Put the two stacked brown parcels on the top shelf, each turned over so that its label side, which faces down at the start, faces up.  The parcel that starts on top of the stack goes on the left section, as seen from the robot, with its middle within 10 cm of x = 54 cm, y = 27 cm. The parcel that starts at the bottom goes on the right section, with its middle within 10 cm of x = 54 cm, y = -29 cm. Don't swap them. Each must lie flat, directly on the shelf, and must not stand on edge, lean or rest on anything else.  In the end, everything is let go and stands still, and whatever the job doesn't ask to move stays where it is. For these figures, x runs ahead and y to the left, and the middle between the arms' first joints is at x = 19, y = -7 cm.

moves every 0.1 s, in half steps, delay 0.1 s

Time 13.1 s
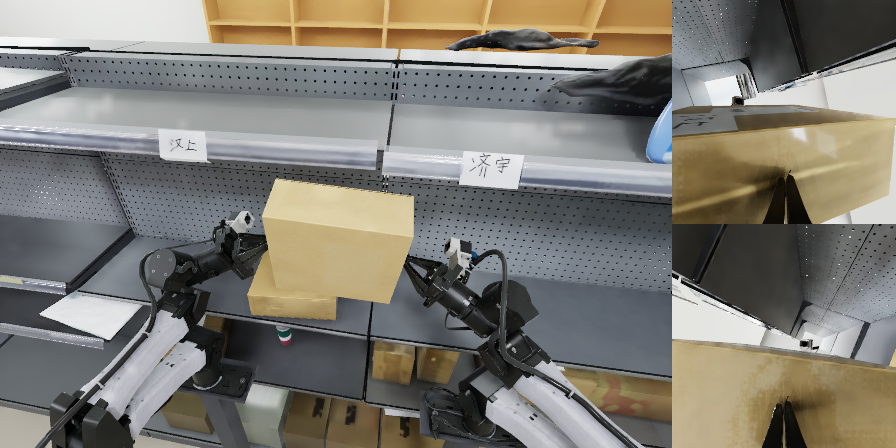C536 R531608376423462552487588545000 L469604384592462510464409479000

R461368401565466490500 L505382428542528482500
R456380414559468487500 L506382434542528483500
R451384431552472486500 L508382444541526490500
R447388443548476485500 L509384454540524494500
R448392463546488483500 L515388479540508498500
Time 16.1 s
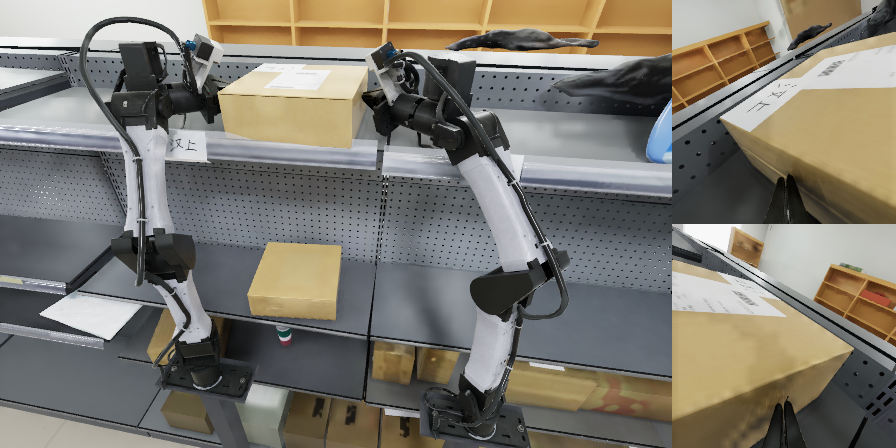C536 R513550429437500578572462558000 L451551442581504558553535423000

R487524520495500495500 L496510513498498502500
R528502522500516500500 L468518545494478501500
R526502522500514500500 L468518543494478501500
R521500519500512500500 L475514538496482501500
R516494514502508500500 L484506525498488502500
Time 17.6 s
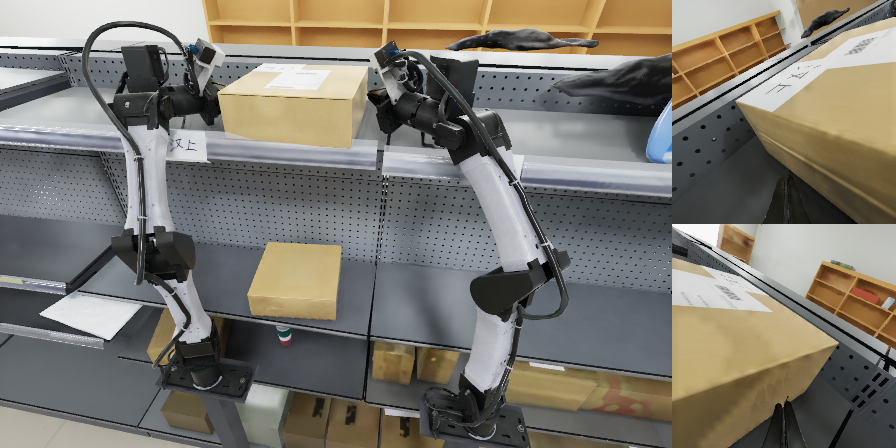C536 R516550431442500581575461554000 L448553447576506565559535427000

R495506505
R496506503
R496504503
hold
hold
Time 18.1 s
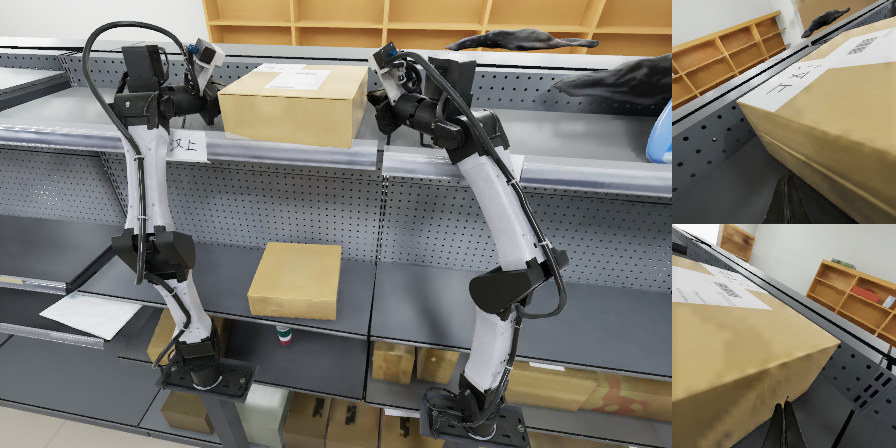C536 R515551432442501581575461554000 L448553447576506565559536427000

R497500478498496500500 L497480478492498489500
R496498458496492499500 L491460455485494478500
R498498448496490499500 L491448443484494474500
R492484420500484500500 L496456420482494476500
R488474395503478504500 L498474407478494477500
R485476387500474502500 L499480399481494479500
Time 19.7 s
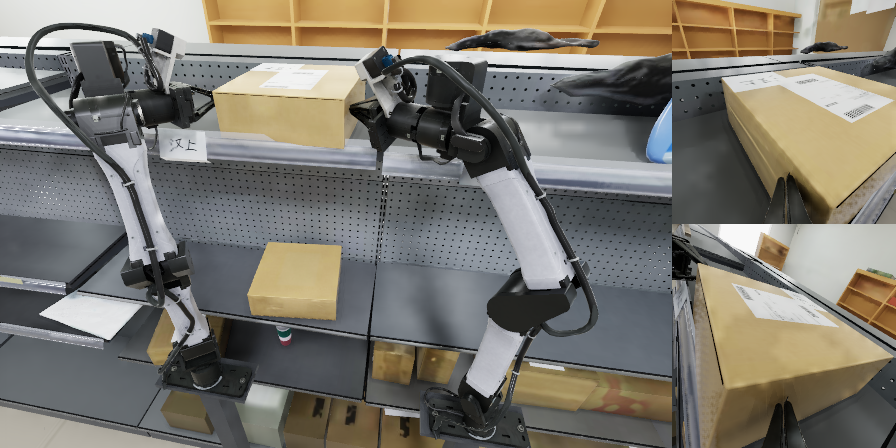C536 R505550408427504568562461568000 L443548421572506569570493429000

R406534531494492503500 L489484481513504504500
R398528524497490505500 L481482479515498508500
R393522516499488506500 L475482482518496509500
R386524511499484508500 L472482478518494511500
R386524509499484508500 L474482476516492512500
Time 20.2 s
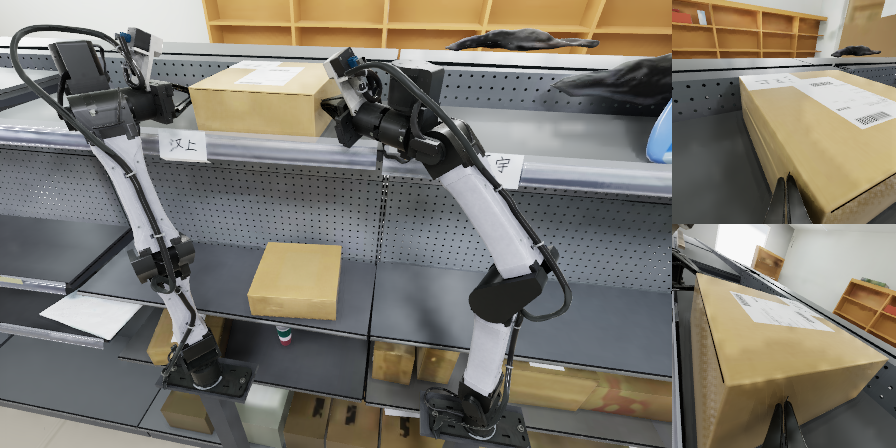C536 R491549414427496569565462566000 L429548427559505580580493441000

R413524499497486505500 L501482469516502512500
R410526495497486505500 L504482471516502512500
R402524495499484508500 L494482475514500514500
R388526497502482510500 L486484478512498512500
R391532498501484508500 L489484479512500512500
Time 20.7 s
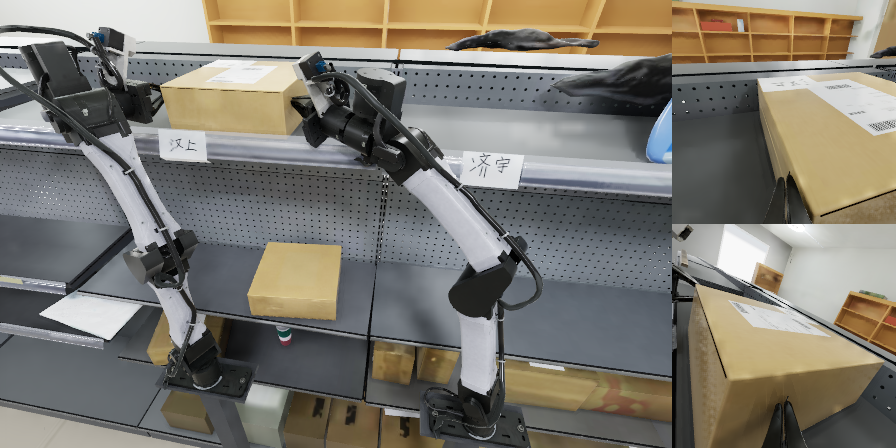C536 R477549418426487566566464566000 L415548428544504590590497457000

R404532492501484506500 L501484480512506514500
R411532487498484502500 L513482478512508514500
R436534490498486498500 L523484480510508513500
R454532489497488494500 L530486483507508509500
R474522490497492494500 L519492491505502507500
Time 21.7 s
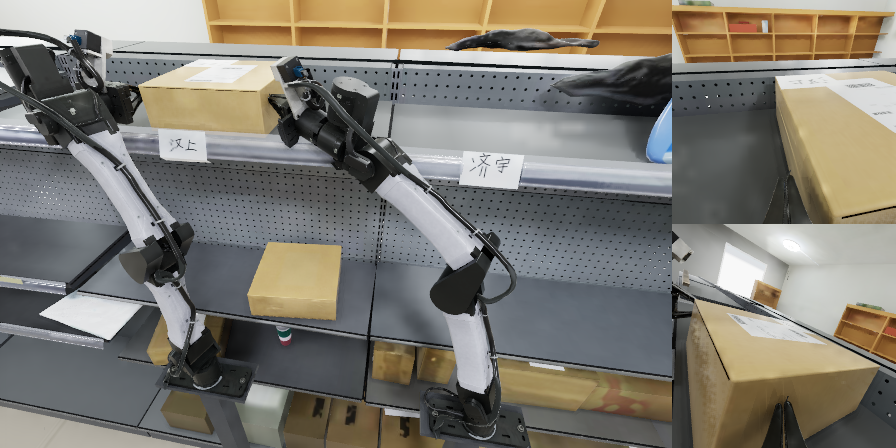C536 R467548420427478564568466566000 L402549431533505594595499467000

R511492490 L492504501498492500500
R515488490500500502500 L490504502498492500500
R519484491500502502500 L488506502498492498500
R521482491501504504500 L486506502498492498500
R525478490 L488504502498494500500
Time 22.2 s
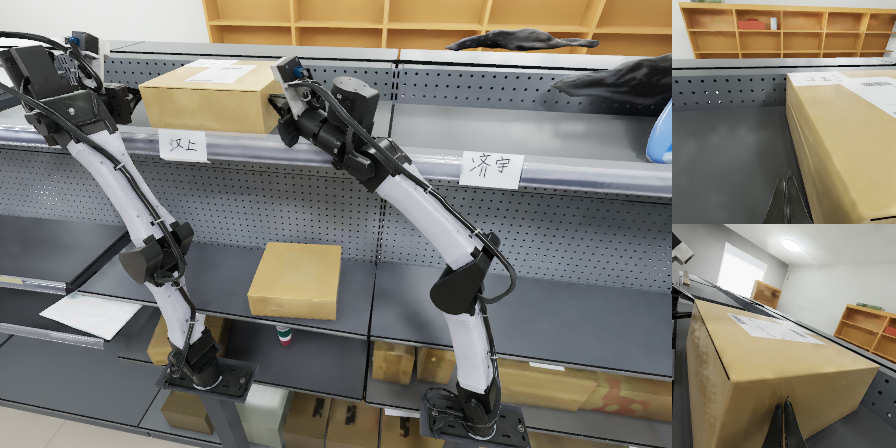C536 R467548420427478564568466566000 L399550432528506596596497472000

R525480490 L499498496
R523480490 L503496495
R523480490 L507494495
R523480488 L511494494
R523480488 L511494494
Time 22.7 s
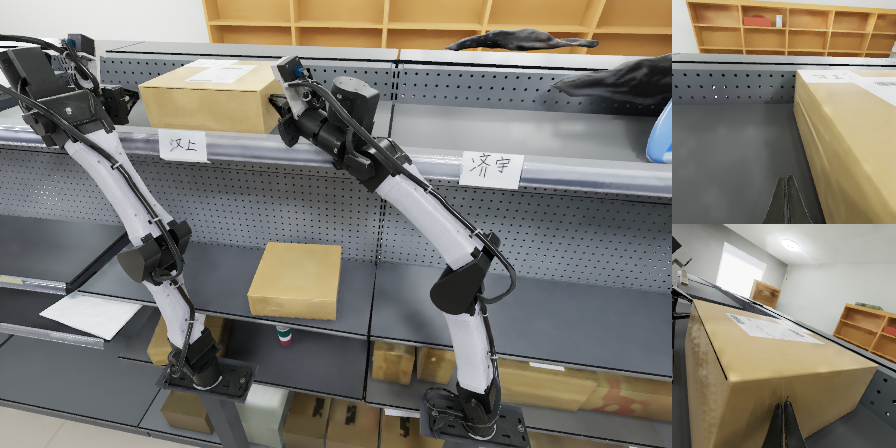C536 R467548420427478565568467565000 L397551432526507596597495475000

R523480488 L511494494
R521480489 L511494494
R517482489 L509496495
R509490493 L504498497
hold
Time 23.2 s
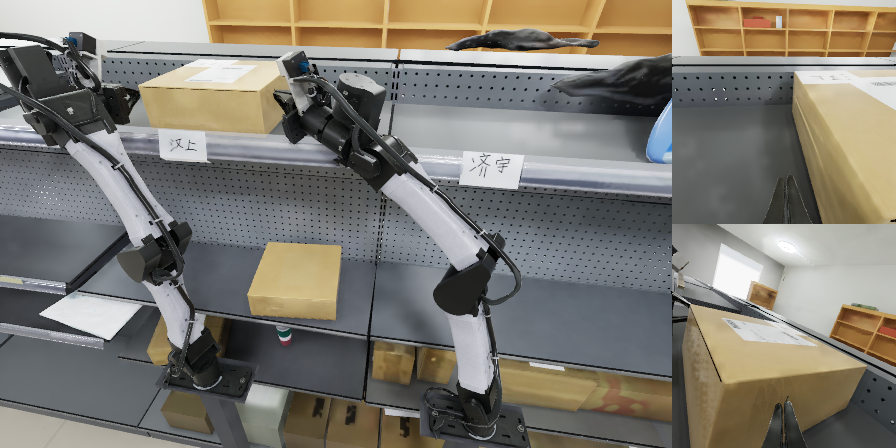C536 R470546419428477566569467564000 L398550432525507596597497475000

R496504501
R494506503
R494506503
R494506503
R494506503
R494506503
R494506503
R494506501
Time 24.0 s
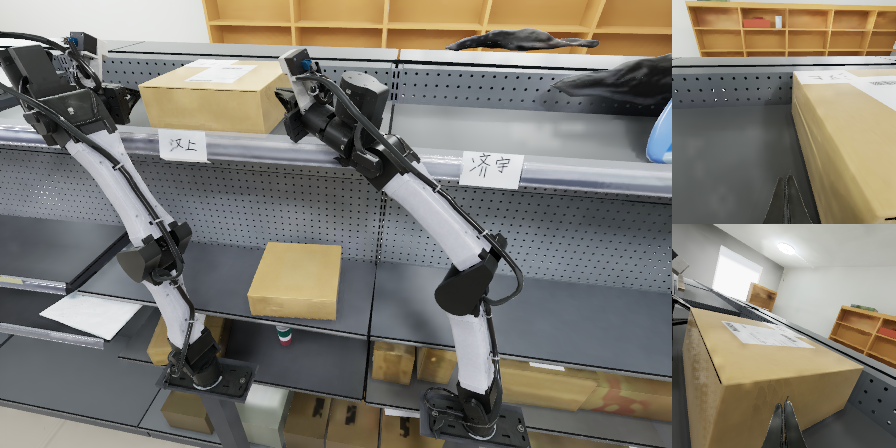C536 R471545418428476566570467564000 L398550432525507596597498475000

R494506503
R494506503
R498502484498494500500 L494500489501492494500
R501500465496488501500 L485500480500486490500
R509496438494480501500 L480502463499476482500
R521480412493474505500 L481500452501470480500
R527472387491466507500 L478506447503466477500
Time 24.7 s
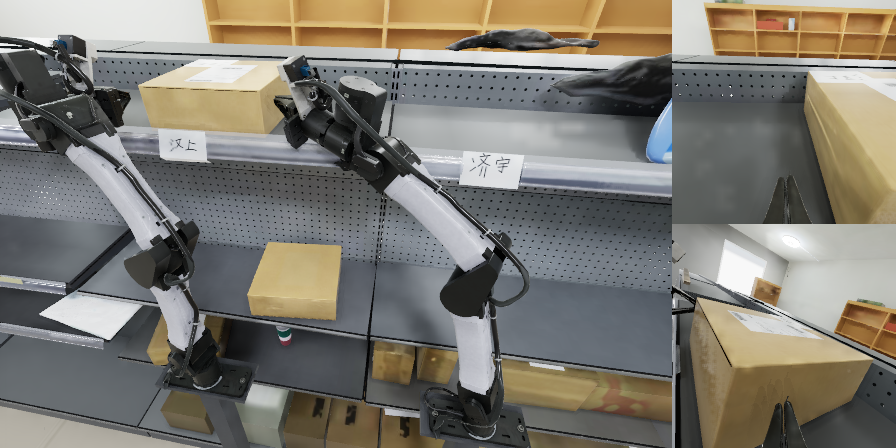C536 R471548416426481564567468567000 L393550428516505599599496484000

R530474376489462510500 L475512445502464473500
R526496379483460507500 L473524445504462471500
R519516384478458503500 L470532448506462473500
R515540397470458503500 L472546452507464469500
R512558405462458502500 L475554455509466466500
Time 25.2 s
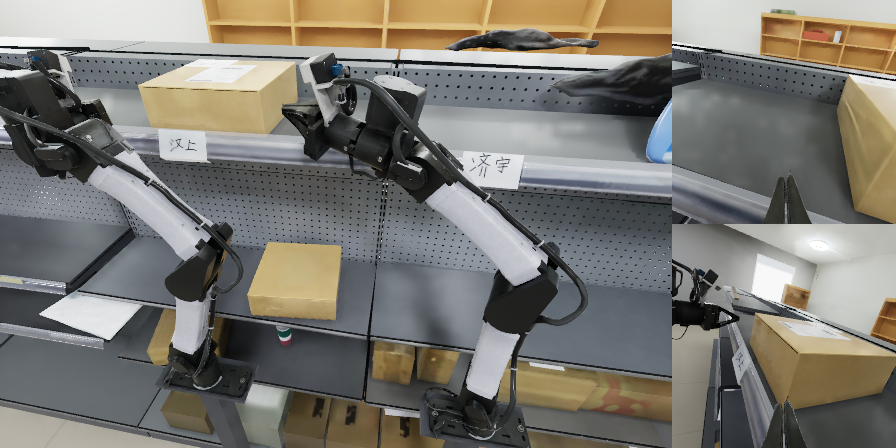C536 R477547395414483549551477583000 L387554416488501599598486512000

R511576413453460499500 L478568465510474462500
R512584417449460498500 L480578475512480458500
R513594425446464494500 L486592486511488450500
R513602429444466492500 L491598495512494448500
R513608437442470491500 L497604507512502446500
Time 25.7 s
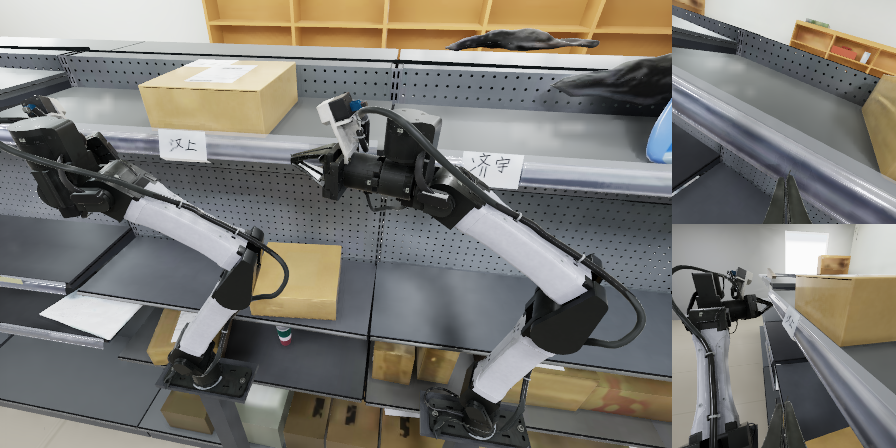C536 R481565381405499533533503594000 L384569409473500596590466526000

R513612441442474489500 L500610514511508440500
R515616451441480487500 L510610527510514434500
R516618459443484484500 L520610535510520430500
R518620471441490485500 L529608542505524424500
R520620485441496483500 L529610544502524419500
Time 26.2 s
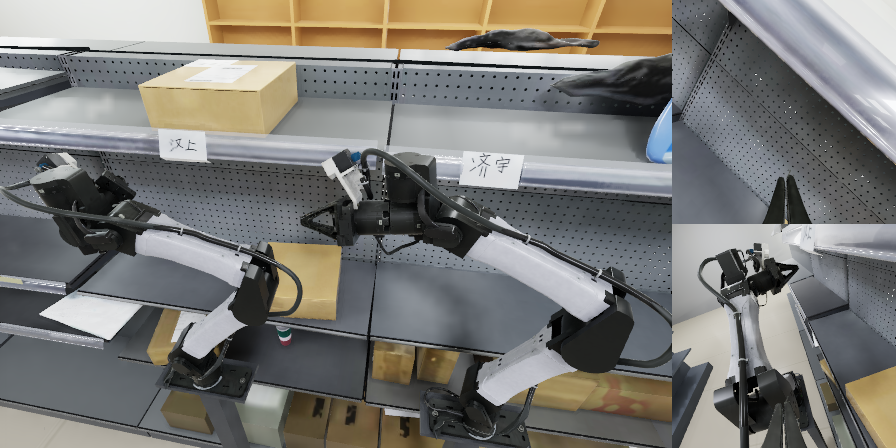C536 R485590372403519518524534591000 L386591414483504598572433515000

R521620503434504482500 L534610547495524416500
R522618515429512483500 L536612551491522412500
R525612529425520485500 L540612553483520414500
R526608537421526486500 L540614553474518411500
R528602548421534486500 L540614551466516412500
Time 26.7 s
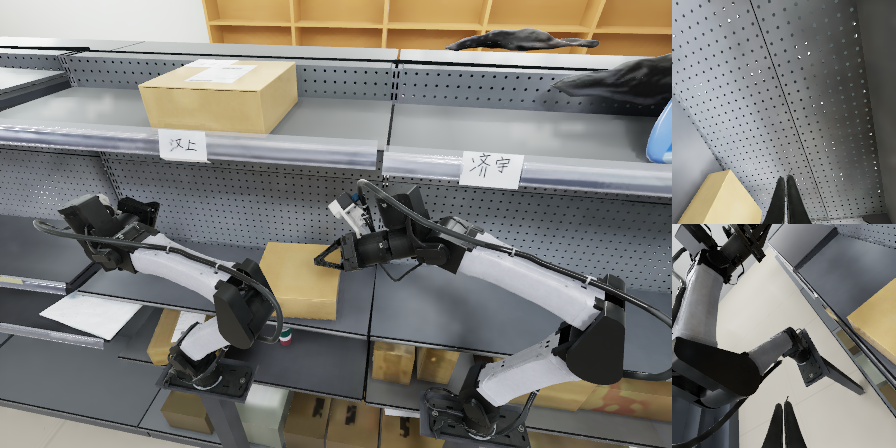C536 R490615377409539514538565566000 L394613424509512599529405509000

R525604557419538486500 L542620550458514411500
R524612567417544486500 L546622548451512416500
R525612571415546487500 L549622545446510421500
R528608575413550487500 L552622539439508428500
R528606577415552489500 L556624534431506432500
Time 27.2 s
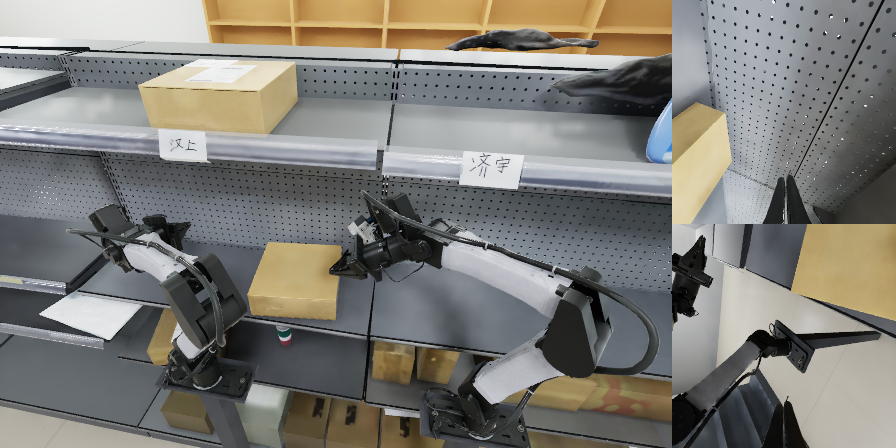C536 R497636392419556516558580512000 L404636434534529589479410537000

R528600579418554492500 L557620528426504440500
R528594581420556494500 L557618526423502447500
R527588583422558496500 L556612520423500457500
R521578588425558499500 L555604516422500465500
R516570591430560503500 L550594513423500473500
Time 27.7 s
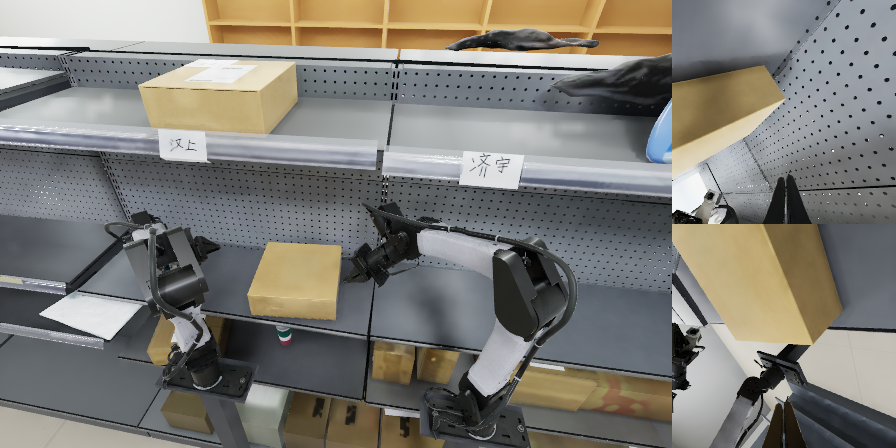C536 R505660409431572511557562447000 L418660439557551564455454576000

R514570591430560503500 L548590513424500479500
R509574584432558502500 L546588509427500485500
R502576583436556504500 L543586504430500490500
R493572572442552505500 L538578500435500496500
R486568567446548506500 L536572499439500499500
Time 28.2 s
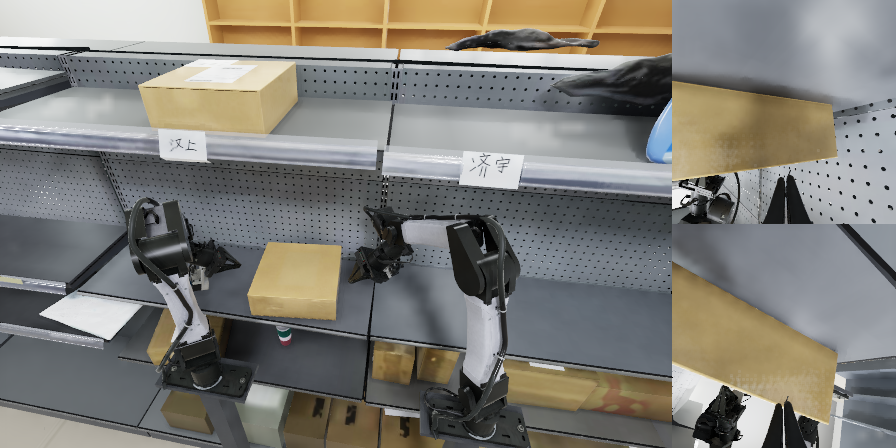C536 R509678426437577503529528408000 L428678440568566531455504589000

R480556558457540507500 L530560497450500504500
R480548552464534505500 L526552496456500505500
R483524535477522506500 L516532498473498506500
R489508524489514506500 L508518499484498504500
R493496517495506507500 L504506499491498505500
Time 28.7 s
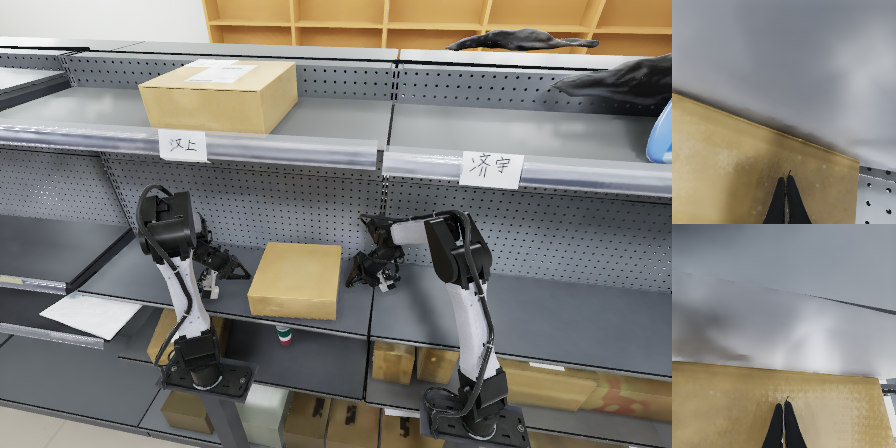C536 R507690434437578498507503400000 L433688440569571511457529586000

R494494515499504504500 L504506499492498503500
R494496513 L504506499494498503500
R494498511 L506506499494500503500
R495500509 L504504499
R497502505 L502504500
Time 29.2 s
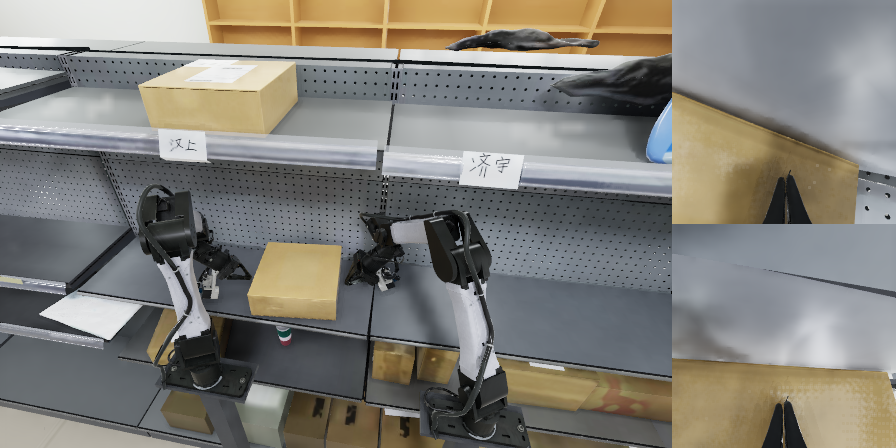C536 R507689435436577498505502400000 L434689440568572510456530585000

hold
hold
hold
hold
R474498504 L530496499499498496500
R448496506500500502500 L560492497497498492500
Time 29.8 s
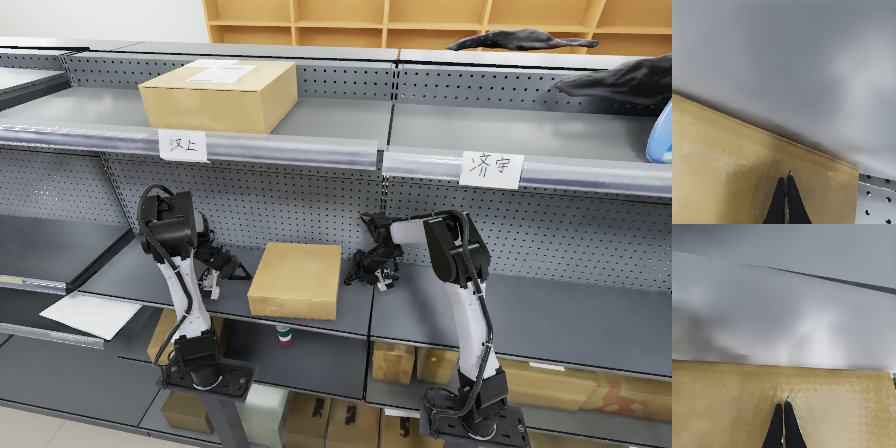C536 R506689436435576498504502400000 L434689440568573509456531584000

R434484490502490510500 L573482491499502482500
R428472464502480516500 L570468479500504472500
R435458457515470520500 L562446484516510469500
R432442452528460522500 L573426489529518463500
R454410448550458523500 L585390487549526462500
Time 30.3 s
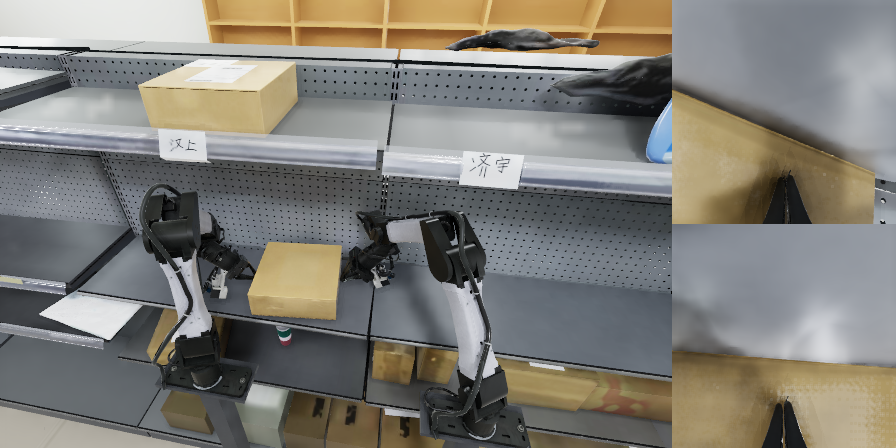C536 R503689439435576501504505400000 L439689441567573509456530585000

R475378439564458523500 L600364481565534460500
R496342432572466523500 L616340462572538457500
R507318438579472528500 L621334441570538455500
R517314429581478530500 L623342415566542456500
R521324414579480528500 L621352394562544458500
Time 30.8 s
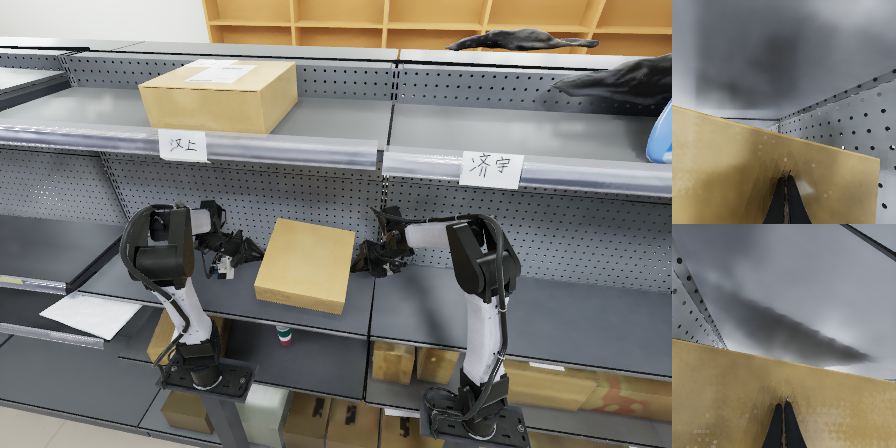C536 R512674436434570526510543410000 L449668441572563530468491594000

R518344392575478527500 L613366380559546461500
R516360380573476525500 L605376369557548463500
R510380365570472524500 L593392366558548467500
R507394357570470522500 L581404366557546473500
R497410349568466520500 L567418368557546477500
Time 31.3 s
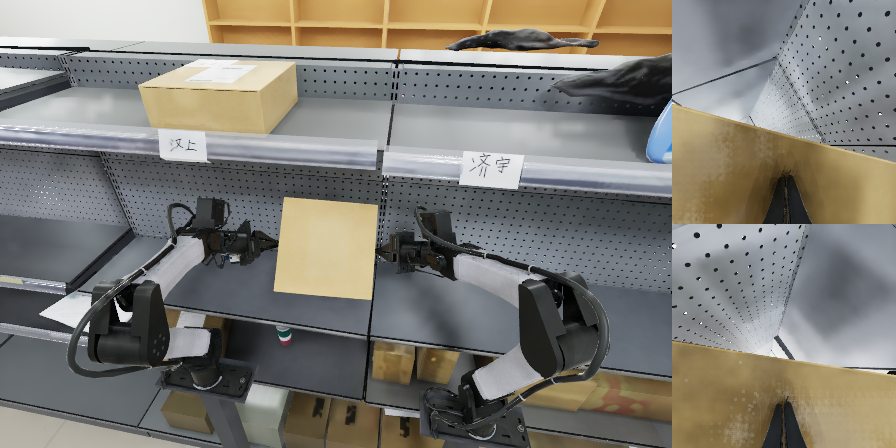C536 R526646424431540560499583444000 L463644426581539544480448583000

R492424343567460518500 L557430372560544481500
R486438342567458514500 L548440377562542482500
R482452343568456510500 L542446378564542484500
R479460349568456506500 L535448385564542484500
R478466356567456502500 L530454390565540486500
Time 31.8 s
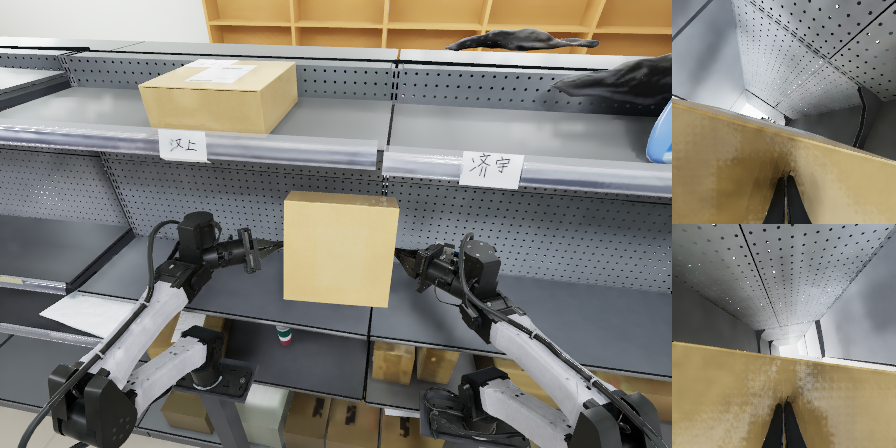C536 R533627401427499569491599491000 L470628407590509542484416552000

R474450358569456502500 L522440393567536486500
R475442362569458500500 L518422392570534483500
R470426371566456498500 L514400403567532478500
R464422384560456495500 L511388415561528475500
R461422393557458491500 L509380416559528475500
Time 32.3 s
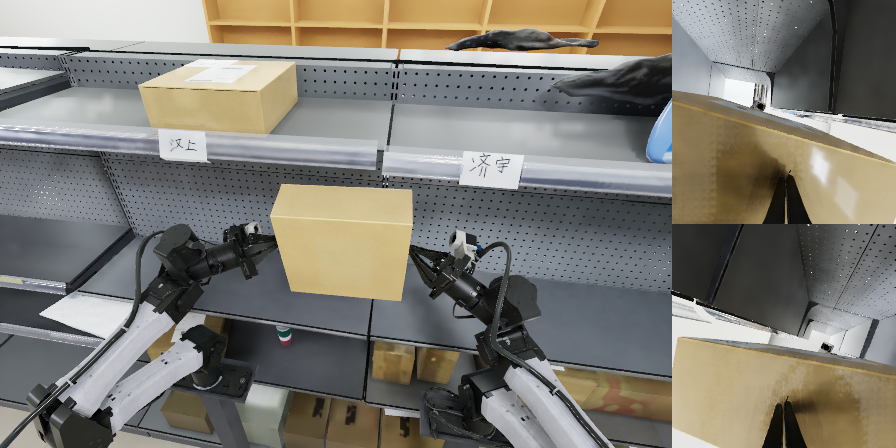C536 R535606380423461551481589540000 L473610391594479526475404514000

R463412388559458491500 L511376411561530475500
R462414397559458487500 L511388415561528477500
R462418409558462483500 L515402423558524479500
R461420431552470480500 L518408433552520482500
R460424451545476477500 L521410440548516483500
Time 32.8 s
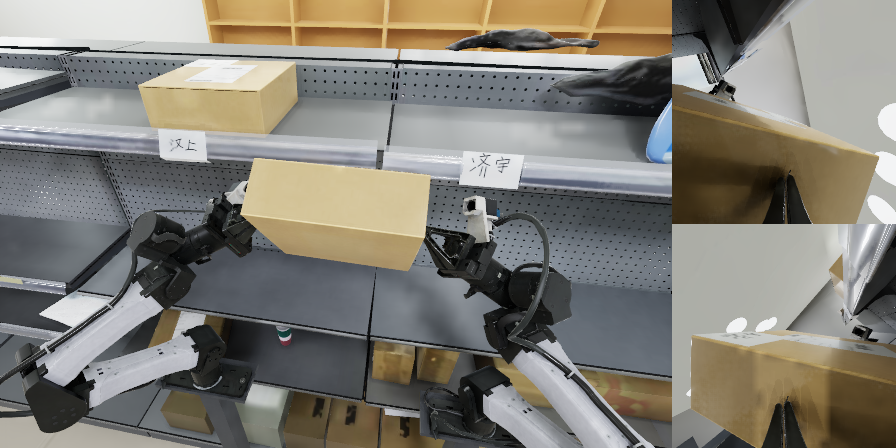C536 R533578358419443513468562572000 L472579373587450496450415484000

R465426481541490476500 L531416465547500487500
R468426505541502478500 L541424488547484491500
R477422524543518479500 L547422515549462492500
R484418539546532481500 L552422537552446494500
R492416552546542481500 L559428554550436498500
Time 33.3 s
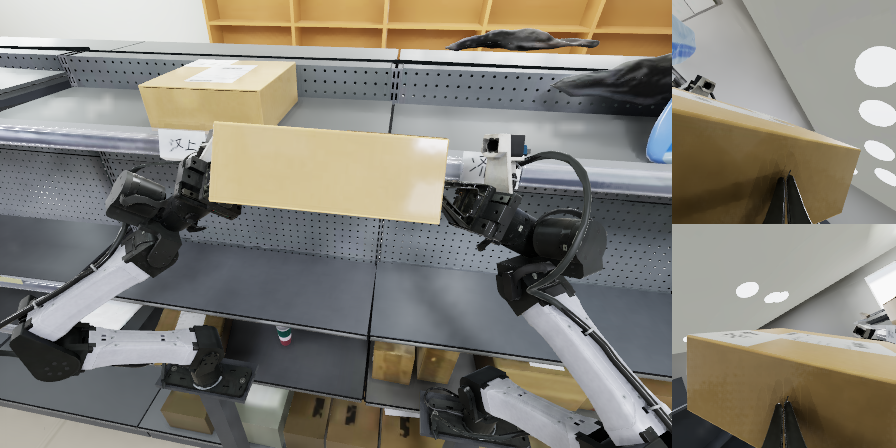C536 R531553350414449494472537589000 L469553362577440478437434459000

R499414559546548483500 L565436567549430503500
R506422566546552481500 L573450578546428511500
R512428567545554479500 L576458588543426518500
R517444570542556473500 L582474599540424526500
R518456568540554470500 L585486606537426531500
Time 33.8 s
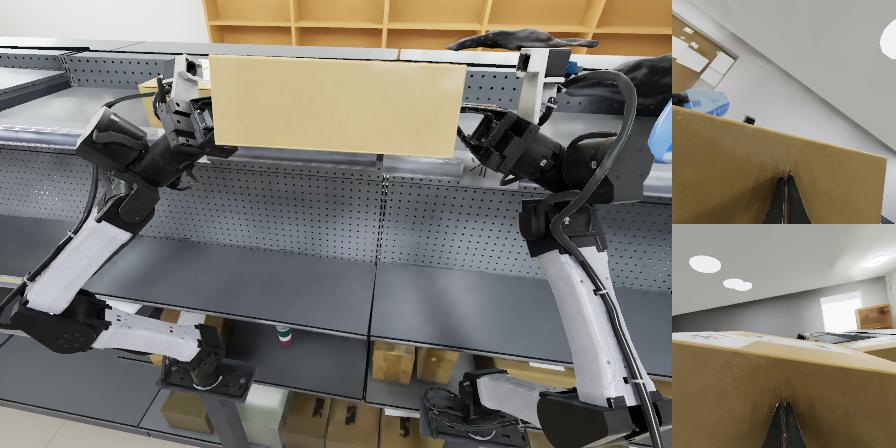C536 R533532361410459515510513599000 L470531369581442495460451422000

R522476565541552463500 L592504615536428537500
R525486559544550459500 L597516621535430543500
R532498550544546455500 L606530627534434547500
R534504539547542450500 L611536629536438549500
R538516535544538447500 L620550636536444553500
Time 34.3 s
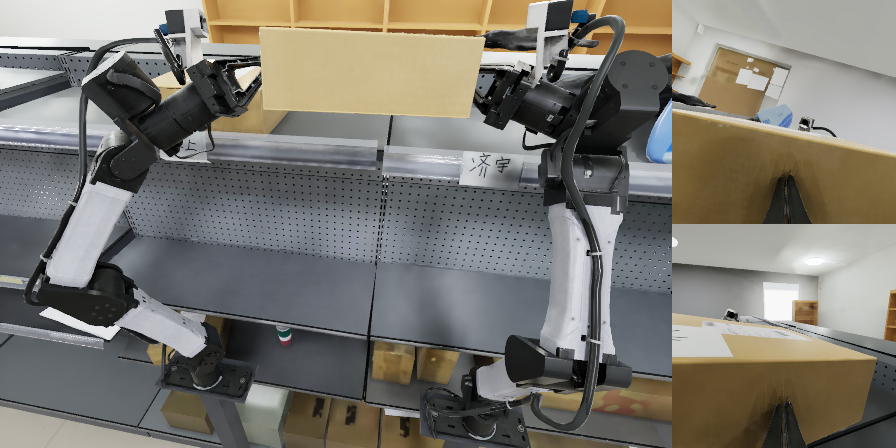C536 R541527382416474548550497586000 L479525386587457522506464407000

R537524533542534443500 L622560635537448557500
R547534543540530441500 L630576634538456561500
R549532543543526439500 L635584629538462563500
R551538545541520437500 L636598621538470563500
R552544549535518438500 L636606611538478563500
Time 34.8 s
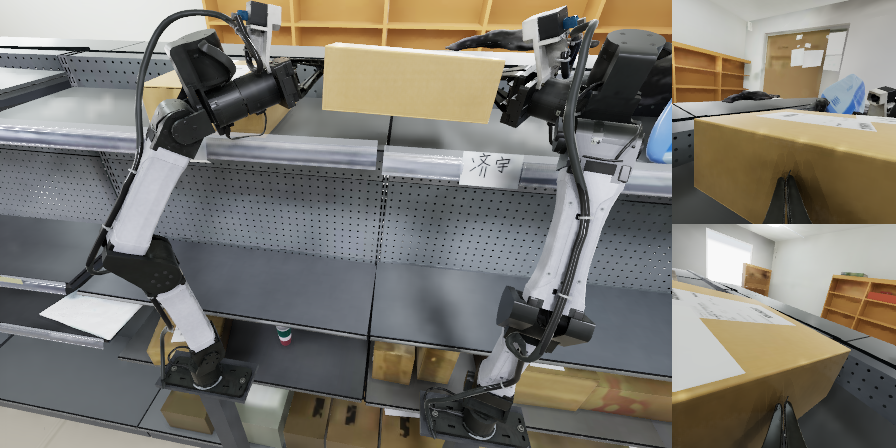C536 R559537403432492573572478565000 L497533411585479548547489412000

R548552549528508443500 L632618593528490563500
R540558551522502448500 L625618576521500558500
R510542525517490463500 L601596541512510541500
R481524497511482478500 L573558503508518525500
R460508476506478489500 L548534481504520514500
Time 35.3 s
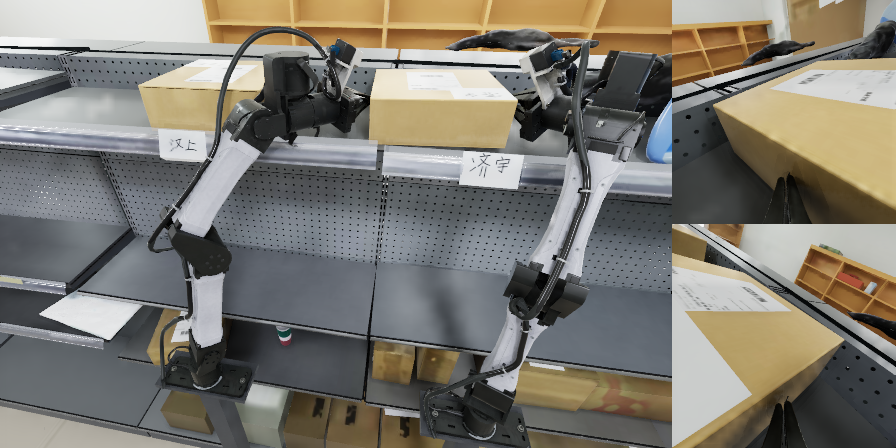C536 R578551422446506584575458551000 L516553432579502561560514421000

R460504474501480496500 L541534480502520512500
R491508491498498498500 L504514497503502508500
R524512511497514496500 L464492514505486503500
R522510511498514498500 L466492513505486503500
R516510510498512498500 L469486509506488501500
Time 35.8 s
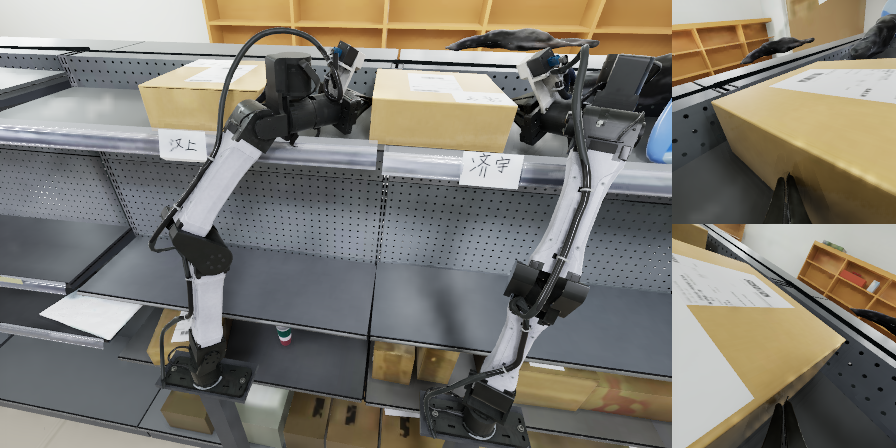C536 R579553422446508584574457552000 L517554433579504562560516422000

R511512504496508499500 L474482502508492499500
R506508499498506498500 L476482502508494499500
R504504497500506498500 L478482499508496499500
R502504498 L478482499508496499500
R501504496 L480484499506496499500
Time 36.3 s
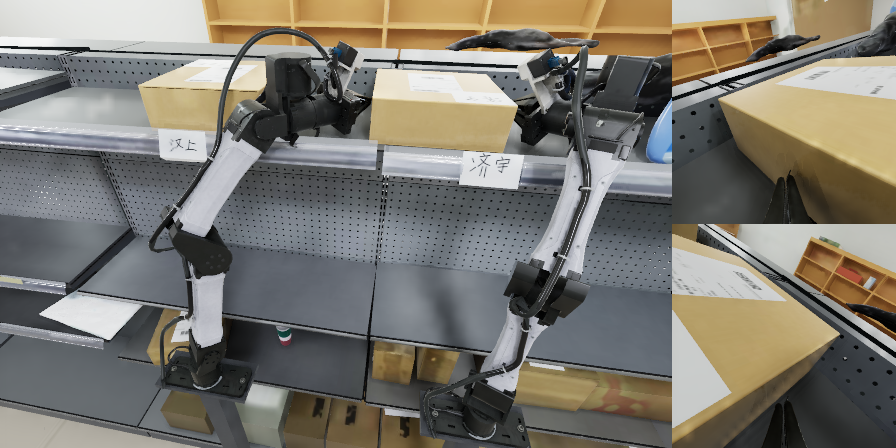C536 R581554424448509585575457550000 L516554434577504563562516423000

R497498490 L482488499
R495496491 L488494502
R497498496 L494500503
L501502504
R501502504 L505504503
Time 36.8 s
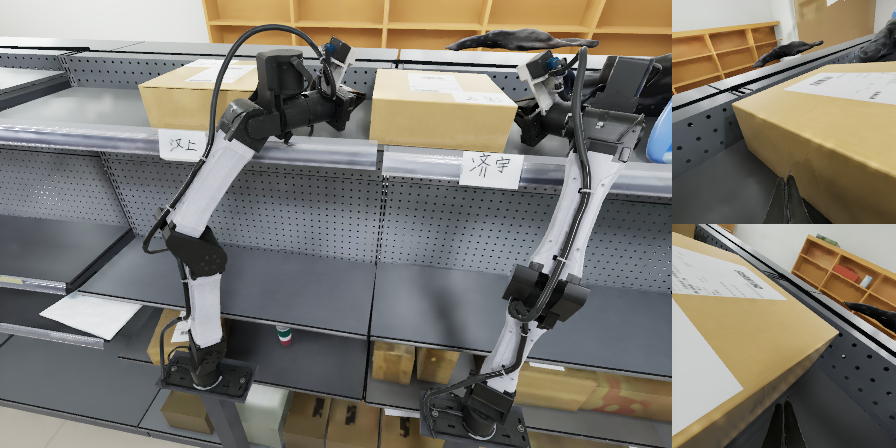C536 R581554423450509586576456548000 L513551433576501565564518425000

R501502504 L505504503
R501502504 L505504503
R501502504 L504504501
R501502504 L504504501
R501502504 L504504501
R501502504 L504504501
R501502504 L504504501
R497480482498500514500 L504502483498506502500
R496458462496500529500 L502500463498512502500
R493450455497500533500 L501496455498514500500
R484460434490502538500 L494488432500520500500
R478480420482502541500 L488486405498526500500
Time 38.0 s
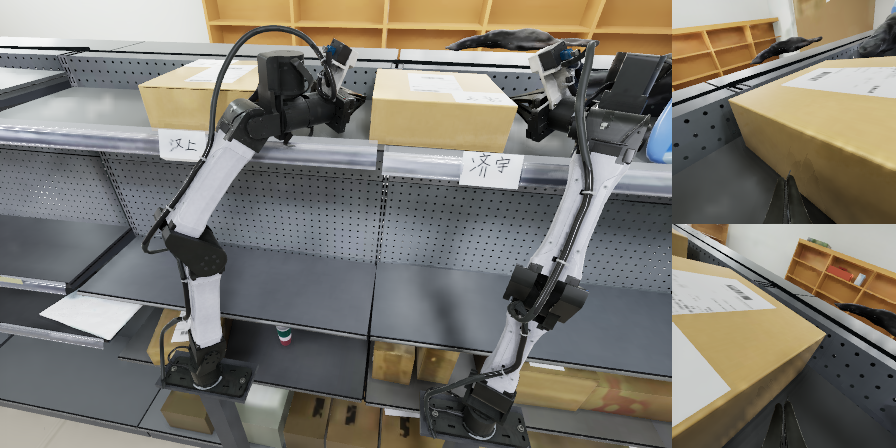C536 R583550421452505588581464546000 L513553432577504564562518424000

R474484425485502535500 L486482411500524500500
R461492419483502535500 L490480408500526498500
R461506417477504538500 L498488407498528500500
R461510433477500536500 L512494417498528500500
R456504448484494529500 L516490431500526498500
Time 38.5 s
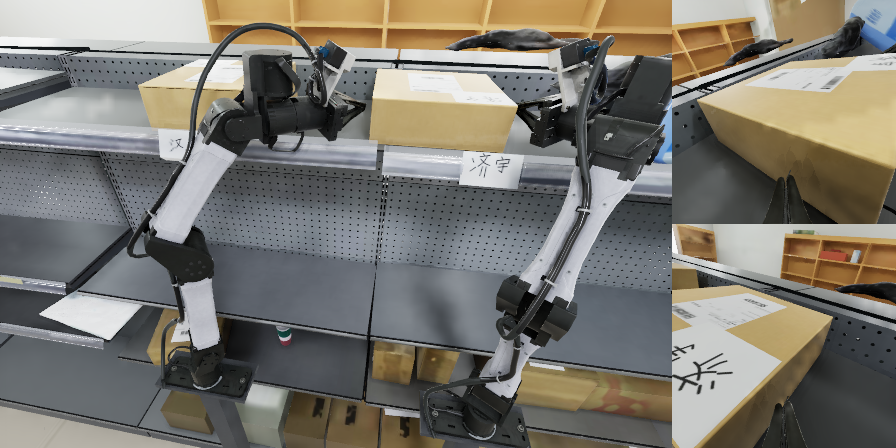C536 R579549406457506590589489544000 L513552417585507553551518416000

R456498462491490522500 L530498445500526498500
R456496466493488517500 L547510452498528500500
R475494469496498513500 L558504457500528498500
R489490467499508508500 L572500455501530494500
R506486463503520504500 L592502456501532494500
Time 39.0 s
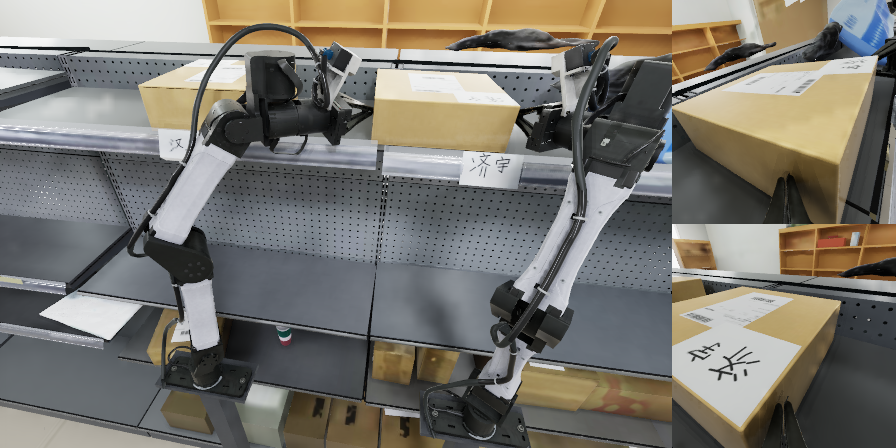C536 R578550403459507591591503541000 L516551412588505546545518412000

R512486458504526501500 L601512456501530496500
R506486457504522499500 L599516459501528496500
R496486458504516499500 L589518460502526498500
R479484467506504497500 L560518471500520500500
R466480475507494495500 L537516480498514502500
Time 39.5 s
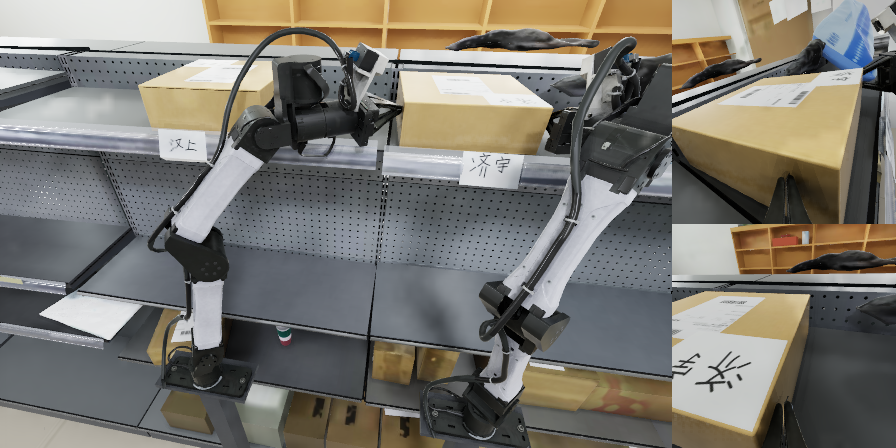C536 R591551400483509598599505516000 L529551411592499540539518410000

R469482484505494495500 L512504486500506500500
R480486489505498495500 L501498492500502500500
R491490491504500497500 L491494495500498498500
R497494496502502500500 L486490498500496498500
R500498498 L484488498
